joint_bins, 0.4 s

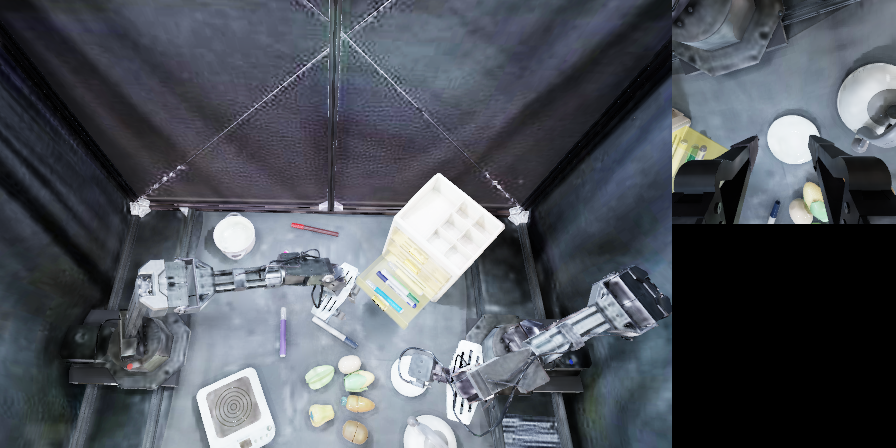R joints 26 -23 32 -3 89 43, -82 -284 193, 11 -10 -99, -95 26 -13, 41. L joints 16 29 -7 -13 57 -127, 101 -48 79, -13 -25 -96, -85 53 -2, 41. Camera -171 4 1134, 44 -2 -90, 2 -100 3

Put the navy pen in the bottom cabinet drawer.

128 128 128 128 128 128 172 128 128 129 128 128 128 170
